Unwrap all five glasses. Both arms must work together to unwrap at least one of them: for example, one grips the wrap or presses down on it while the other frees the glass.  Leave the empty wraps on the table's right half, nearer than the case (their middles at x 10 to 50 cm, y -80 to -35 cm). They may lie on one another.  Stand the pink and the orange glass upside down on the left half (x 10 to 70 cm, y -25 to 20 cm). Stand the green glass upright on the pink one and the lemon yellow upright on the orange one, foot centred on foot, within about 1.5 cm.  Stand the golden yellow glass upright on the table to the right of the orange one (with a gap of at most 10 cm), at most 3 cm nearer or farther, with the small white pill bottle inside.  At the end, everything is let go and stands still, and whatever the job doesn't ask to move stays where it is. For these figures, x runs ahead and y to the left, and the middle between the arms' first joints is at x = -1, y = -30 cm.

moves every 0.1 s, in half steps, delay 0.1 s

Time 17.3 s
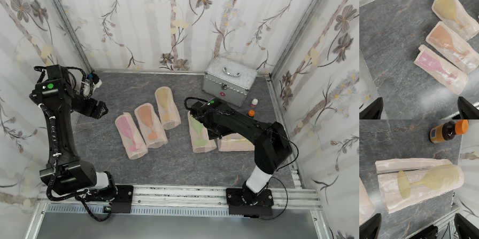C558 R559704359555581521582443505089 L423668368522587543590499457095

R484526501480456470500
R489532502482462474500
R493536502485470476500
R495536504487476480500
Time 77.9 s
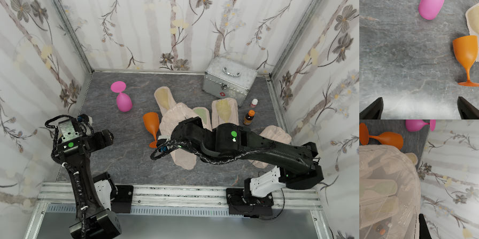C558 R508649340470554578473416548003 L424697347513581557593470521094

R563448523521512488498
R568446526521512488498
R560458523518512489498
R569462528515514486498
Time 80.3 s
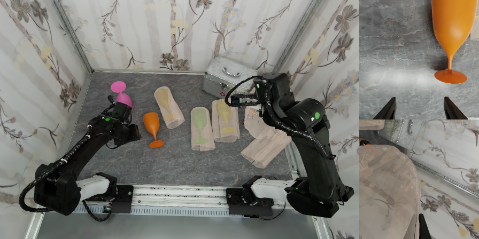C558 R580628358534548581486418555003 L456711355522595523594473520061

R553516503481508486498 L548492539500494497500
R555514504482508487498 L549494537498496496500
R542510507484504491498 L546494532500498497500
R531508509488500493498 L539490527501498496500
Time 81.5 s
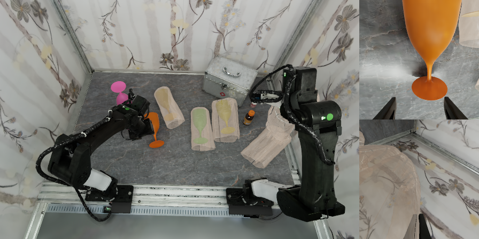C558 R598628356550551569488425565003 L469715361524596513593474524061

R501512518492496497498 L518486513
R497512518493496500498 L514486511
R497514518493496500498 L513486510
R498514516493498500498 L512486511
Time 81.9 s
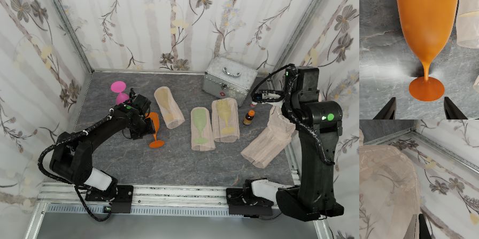C558 R599628356551551569488425565003 L470715362525596512593473523061

R498514516493498500498 L512486511
R498512516493498500498 L510490510
R499510512 L505494506
R499506504
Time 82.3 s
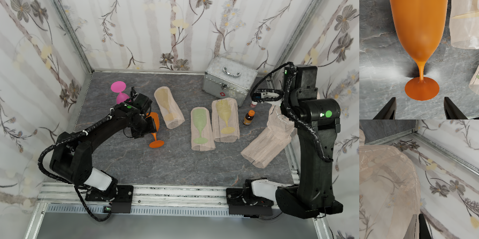C558 R599629358550553568487426567003 L471713363526596514593472522061

hold
hold
hold
R501518498 L499506502
R501536498498500503498 L500510503
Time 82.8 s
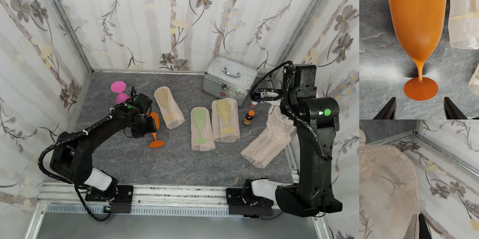C558 R599629359550554568487427567003 L472713363526596514593471523061

R501560498495500504498 L504520505
R502568501497500508498 L504528505500498503500
R500566503497500508498 L505530504
R498566506498500509498 L502534501
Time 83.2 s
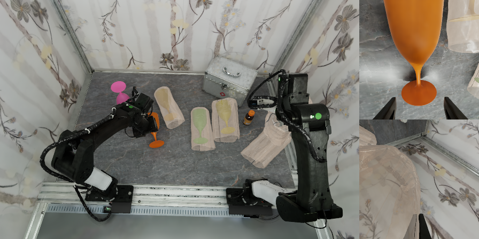C558 R599641358550558564488431572003 L473714364526595515593471522061

R497568508500500510498 L500536500
R498576506500500510498 L500538500
R498552506503500510498 L500532497
R497550508503500510498 L500530497499498502500
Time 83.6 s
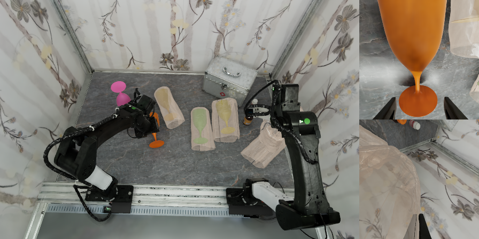C558 R600655358548563561491435575003 L474718366526595515593471523061

R497556510503500510498 L500530497
R498576506497500510498 L500534497
R499558504498500509498 L498530496
R496556505501500508498 L498530496
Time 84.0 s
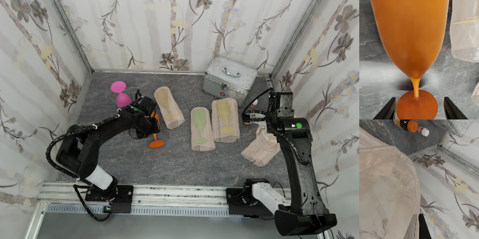C558 R600666358545567559493437577003 L475721366526595516593471523061

R495562504501500508498 L498530496
R494566501498500509498 L496532495
R486568492500502507498 L496534495
R477568487501502506498 L496534495
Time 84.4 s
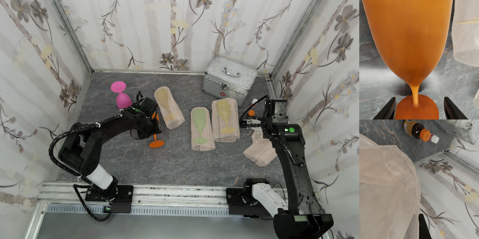C558 R599677358543570557495438579003 L476724367526595516593471523061

R478554483 L496530495
R475558473 L498532493
R474558468499506502498 L499532494
R481544473502506501498 L498528493
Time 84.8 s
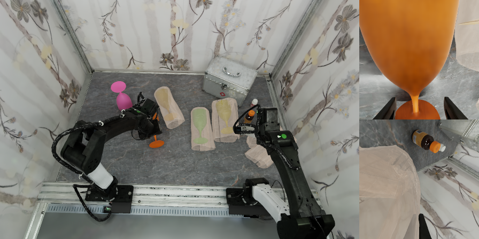C558 R595687356540571558494439579003 L477727368526595516593471523061

R485544476503508500540 L496526492
R487556478501510498540 L493522492
R484572481498508499540 L492520491
R488570489503508500540 L491520488
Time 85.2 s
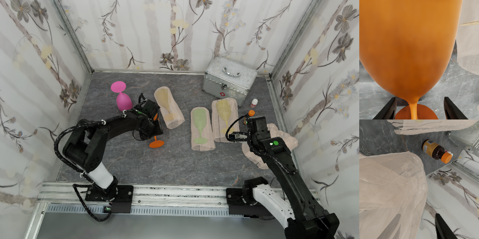C558 R591697352540572557494440580045 L477728368526595517593470523061

R495552496507510500540 L491516488
R494542501509508502521 L490516487
R489520494510508500505 L490516487
R485506486507506500500 L490516487
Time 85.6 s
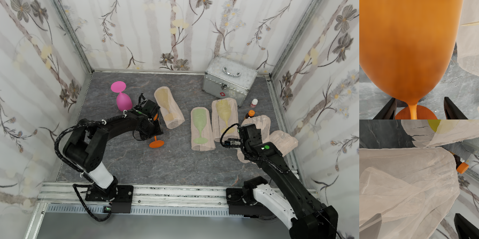C558 R589707351540572556495440580089 L477729368526595517593470523061

R479500469506506499500 L491514488498498503460
R478500453501508498500 L495508494499498502460
R476494442498510496500 L498504499502500501460
R481486436499514494500 L502498501502500501479
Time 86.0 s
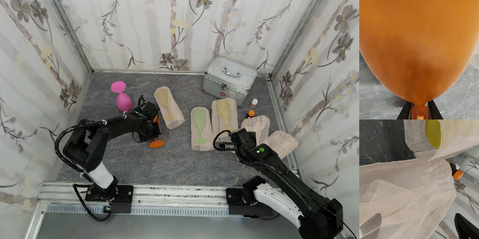C558 R583708349537571560494437578089 L476731367525596515593472524022

R494450448502516494500 L497488498500500500487
R510432460502518494500 L495480496500500500487
R523434473504518495500 L494478495500500500487
R527426478502514491500 L486450489
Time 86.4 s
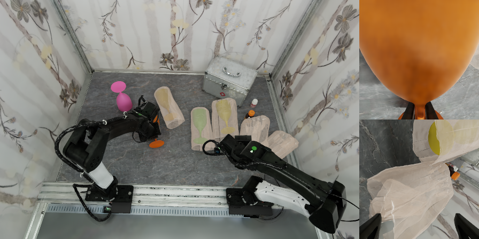C558 R576703342537572559495438578089 L476731367524596515593472524014

R524418481498508489500 L479422482
R521418486498506489500 L479414484
R521430486498504489500 L483418490
R522462484496502485500 L486448492
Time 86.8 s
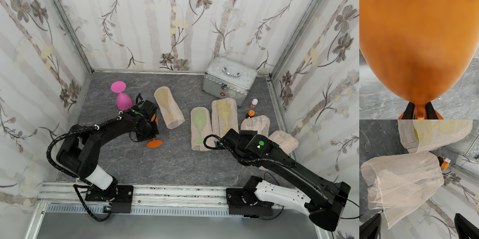C558 R577691341537571560501436577089 L474723364524596516593473524014

R521478486496502485500 L488472493
R520486487497502488500 L492480497
R516486492500502490500 L496478505
R515486494502500491500 L498478506505502496490
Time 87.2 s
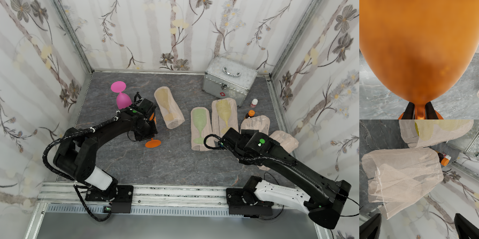C558 R578689340539572558499437578089 L473721362523596514593474525014

R514486495502500491500 L500478507505502496490
R511488496500500493500 L500478507505502496490
R508492496 L502482507
R504496498 L502490504
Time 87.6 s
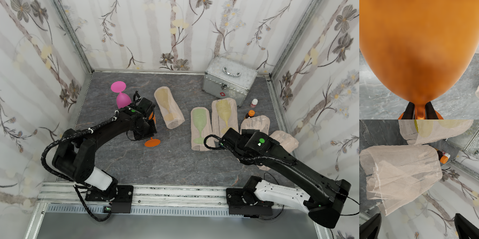C558 R578687340541570558498437578089 L472719363523596515593473524014

hold
hold
hold
hold
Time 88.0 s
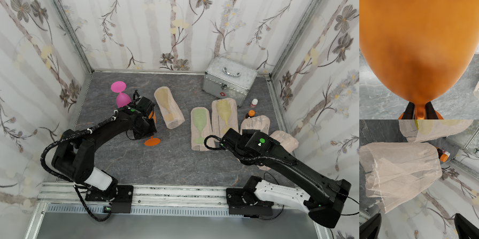C558 R579687339542570558497437578089 L472718363524596516593473524014

L498496503496496495490
L494490508494492491490
L486478515487486480490
L484466521482480474490
R486504509506500502488 L482458524477476467490
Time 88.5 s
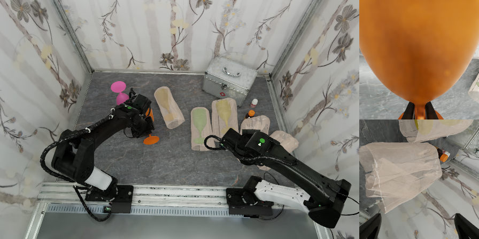C558 R579687339542570558497437578089 L471717365527595515591470528014

R472508517512500501488 L484458518472476464490
R450514533522500501493 L490470510468478463490
R436522544530500503500 L493480502467480465490
R442522544531502506500 L501488496469484471490
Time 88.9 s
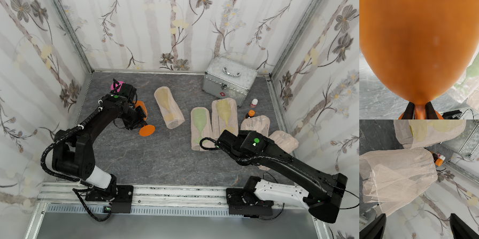C558 R574688342541567562495433574078 L465707372542590513578457545014

R441522545534502508500 L505488496471486473490
R435516549538502509500 L507488498472486471490
R427520553540502507500 L504488501470484470490
R421522551540498507500 L503488502469480469490
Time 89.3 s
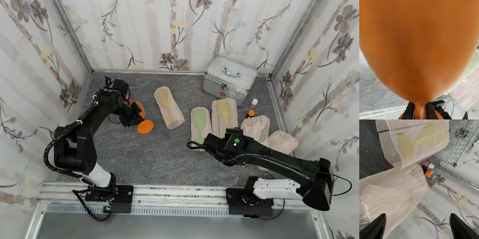C558 R564692348540557571493424565078 L464704373552585508568453555014

R420518550538494509500 L505484504467480467490
R431512541534492508500 L506486502470482470490
R429512537530488507500 L506486502470482470490
R425514533528484503500 L507488500470482467490
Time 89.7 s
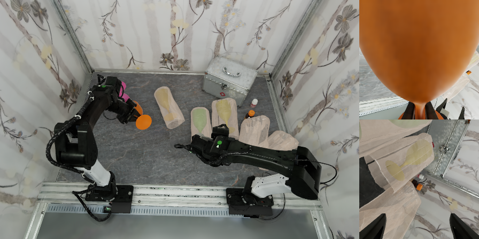C558 R552695355536547581493415552078 L462701376562578506556450566014

R425514529523482500500 L507490500469482469490
R423514529521480498500 L509490502467480465490
R420514530523480500500 L510488503463476459490
R415514529523478500500 L508486506460474457490
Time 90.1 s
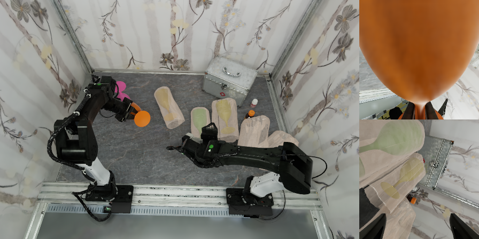C558 R541697358528540587490411544078 L461699377570572505545451575014

R411514531523478500500 L507486508457472455490
R415510529522478501500 L503486512458472453490
R418506528522480501500 L501484516459472451490
R419504527522480501500 L497484520459474451490
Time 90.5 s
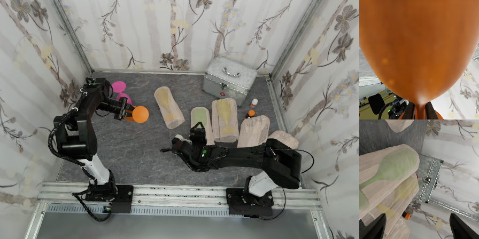C558 R529701362518532593483408535078 L459698379580559506526456586014

R419502527522480504500 L496484522459474451490
R423508529519478504500 L492486524457474450490
R426514532514476505500 L489486524459472449490
R430526540506472505500 L487488528460474450490
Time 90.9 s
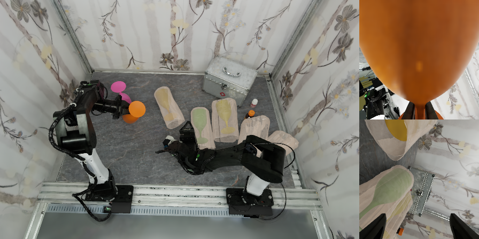C558 R516705366508523597477406525078 L456696384590543511504468595014

R432534546502470504500 L487490528462476454490
R442532547499472504500 L489494524469480459490
R445526543498474506500 L490494523471482463490
R447514537498476509500 L492496521474484465490
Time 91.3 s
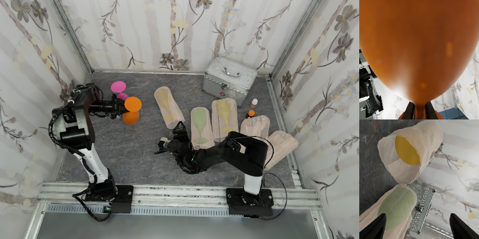C558 R508714372498525597471407524078 L452696388594530518488481597014

R453512532498478509500 L492500517474486468490
R462512527500482507500 L493504512476488469490
R470512523498484506500 L497508508476490472490
R474506518501488506500 L500508503479492474490
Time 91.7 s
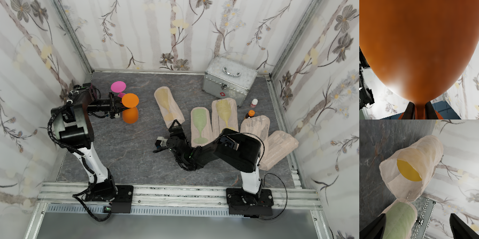C558 R503717376490527596469408523078 L450694391595523523480487597014

R480504517501490506500 L500508503480494477490
R480504517501490506500 L500506503481494478490
R482508517501490506500 L500504503483494480490
R483508520501490506500 L500506500481494478490
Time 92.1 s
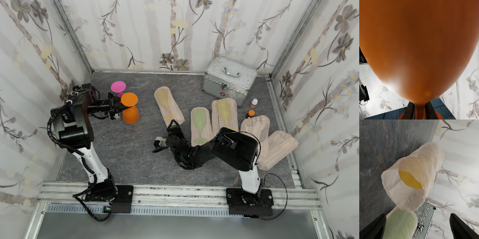C558 R500719377487529595468408524078 L449695392595520525476491597014

R484508518501490506500 L500502500484496478490
R486502515501492506500 L501498498487498480490
R489496512502494507500 L504496495490500483490
R490494510502496507500 L505498494489500484490
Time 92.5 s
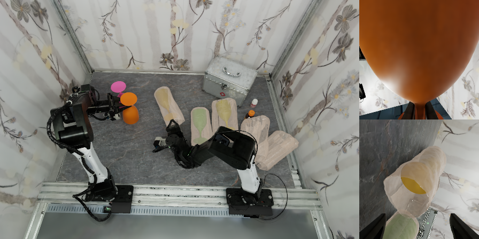C558 R499721378485530594467409524078 L448696393595519527474495596014

R493494510502496507500 L505500494489500484490
R494496508502496507500 L505500494489500484490
R494498508502496507500 L505502494490500487490
R497498508 L504506495492500491490
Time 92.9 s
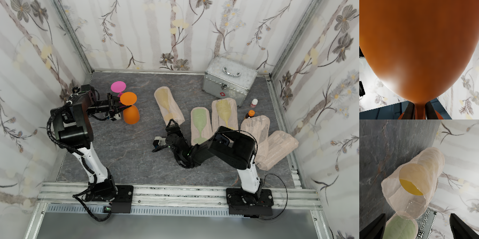C558 R498720379484529594468408523078 L449695393595516527474497596014

R498500503 L501506498494500495490
L500506500
L500504500
hold
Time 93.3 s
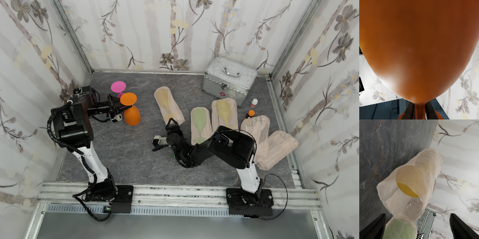C558 R498719380482528594471407522078 L449696393596513526474501596014

R504504498
R504506498
R504506498
R504506498
R503504500
hold
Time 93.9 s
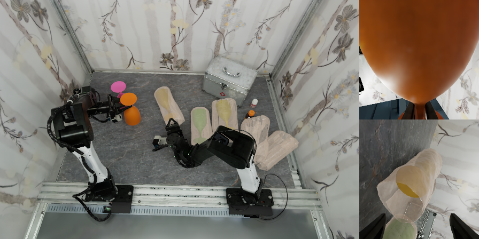C558 R498720379482528594470407522078 L449696393596513526474501596014

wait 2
R500500500
R497500500
R492498507
R486498512
R482502534
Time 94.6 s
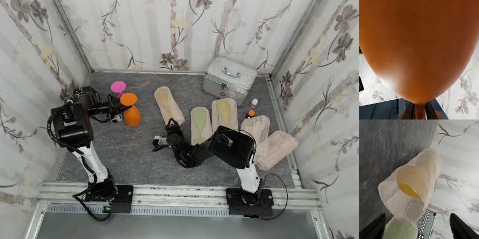C558 R498720379482528594470407522078 L449696392596513526474502596014

R477504553
R478510569
R476512572
R477508557
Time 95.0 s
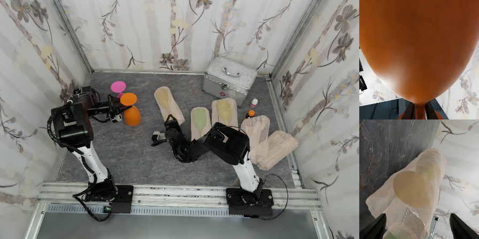C558 R496723388484529594470408523078 L449696392596513526474502596014

R476500542502494501500
R479490521502492501489 L502508501
R480480510502494501489 L502516501
R482470504500494503469 L500534500
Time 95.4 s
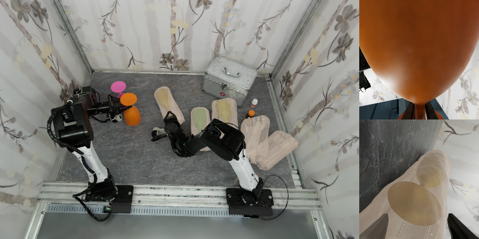C558 R495725394484530594469408523070 L449696393596513526474501596014

R483462502500496503474 L501552498
R484454501500496503461 L501560498
R488456496498496499474 L500558500
R484448498497494498471 L502542501
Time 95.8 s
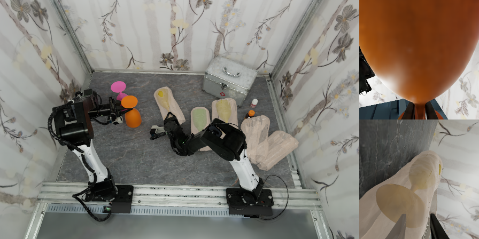C558 R493722395482528594470407522030 L449701392596513526474501596014

R483454500495494494483 L502532501
R474458501488492489490 L500524500
R475494496478490476500 L500522500
R472490494474492478500 L501520498
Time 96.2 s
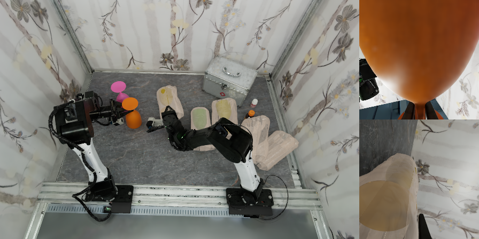C558 R490707398481522596477404517004 L449705393596513526474500596014

R471484488473492479500 L501516498
R474482481470492483497 L501514498500500500540
R478482476470494487497 L502514497497500500540
R477482470468494489497 L502514497497500500540
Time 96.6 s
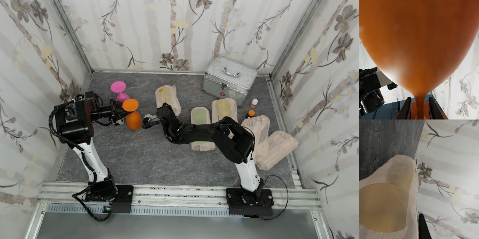C558 R486704399482532593469408525004 L449705393596513526474500596038

R475480466467494490497 L502512497496500499540
R477482465472492491497 L501510498497500500537
R481486466475492493497 L501506498497500500518
R487492468481494496514 L494502501497498500500
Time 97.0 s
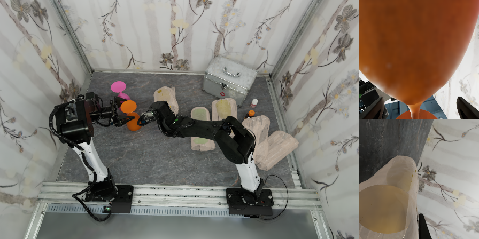C558 R483701399484542589466413535004 L449707393596513526473500596093

R490494470485494496510 L489498502498496499500
R492496474488494499507 L472488504500492500500
R490480483495496504500 L455480506500486500500
R490472490500498507487 L451456508500486500500
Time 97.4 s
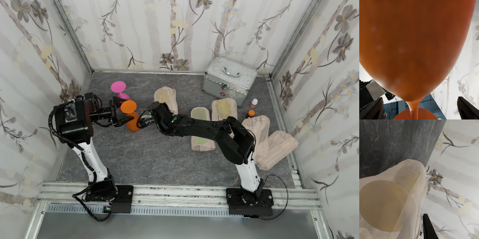C558 R483704396484549585461417541013 L448707393595513527472501596094

R489466492501498508487 L456432509502486501500
R490472490496498505495 L467404507503490502500
R497496488491496496500 L473388502506492502500
R496488495 L483406500503494502500
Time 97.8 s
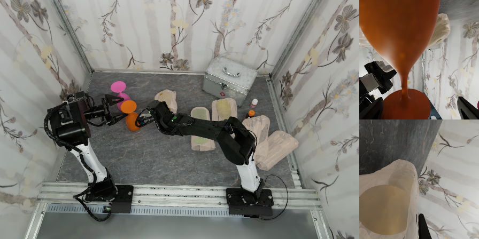C558 R482700395482549585463416541004 L440700395593513535464502593094

R496478502491500498500 L491418496506498505500
R495470506487500498497 L495428494510502510500
R494462511482500497497 L501434496520510520500
R498470513479502494497 L506444495527516531500
